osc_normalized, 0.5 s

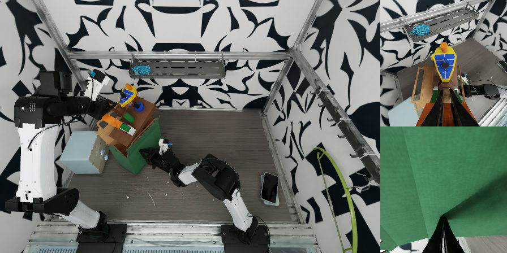R 326 166 158, 50 87 -3, -1 -3 -100, 0. L 353 223 449, 67 -43 -60, -52 -85 2, 14. Camera -114 -63 914, 62 0 -78, 1 -100 1

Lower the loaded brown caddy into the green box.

[0.000, 0.000, 0.000, 0.000, 0.000, 0.000, 1.00, 0.049, 0.057, -0.020, 0.009, 0.013, -0.009, 1.00]
